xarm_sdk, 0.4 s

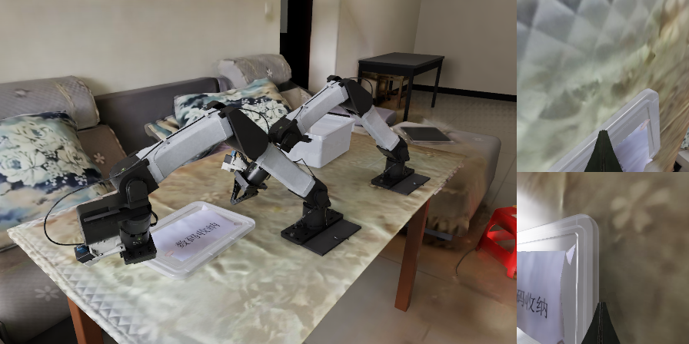R 224 315 34, 43 43 -79, 14 -90 -41, 0. L 174 664 39, 48 -12 -87, 84 -24 49, 0. Camera -533 988 553, 64 -66 -39, -71 -70 0
right.set_servo_cartesian([224.0, 314.6, 34.4, -152.4, -26.7, -4.1])
right.set_gripper_position(0)
left.set_servo_cartesian([174.2, 663.5, 39.1, 150.5, -0.7, 74.6])
left.set_gripper_position(0)

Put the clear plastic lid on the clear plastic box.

right.set_servo_cartesian([225.1, 316.5, 35.7, -151.9, -26.9, -4.4])
left.set_servo_cartesian([172.2, 662.8, 32.8, 150.4, -0.1, 74.4])
